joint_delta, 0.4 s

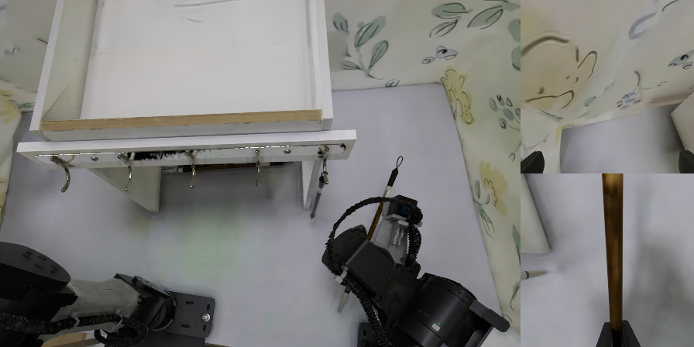R joints 55 49 35 -57 19 64, 144 -116 100, 45 8 -89, -16 -97 -17, 7. L joints 65 91 96 -61 49 49, 269 508 315, 84 2 -55, 1 -100 -3, 94. Camera 53 -1 721, 31 11 -94, 15 -99 -7

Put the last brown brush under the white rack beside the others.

R843538506393697852495
